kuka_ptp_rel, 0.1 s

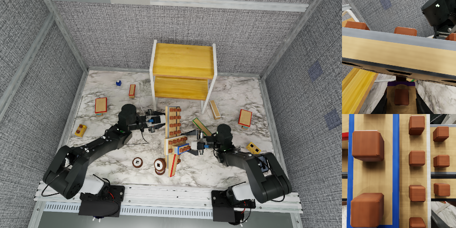R joints 20 86 21 52 -70 -43, 218 -58 157, 0 100 -9, 87 4 50, 63. L joints -27 84 41 31 45 35, 301 17 219, 30 -94 -15, -88 -20 -43, 31. Camera -91 0 981, 48 0 -88, 4 -100 2

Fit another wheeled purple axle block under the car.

R: PTP_REL {A1 0.02, A2 0.03, A3 0.07, A4 -0.27, A5 -0.32, A6 -0.22}
R: GRIP(22.2)
L: PTP_REL {A1 0.76, A2 1.91, A3 0.66, A4 2.42, A5 3.11, A6 0.36}
L: GRIP(0.0)
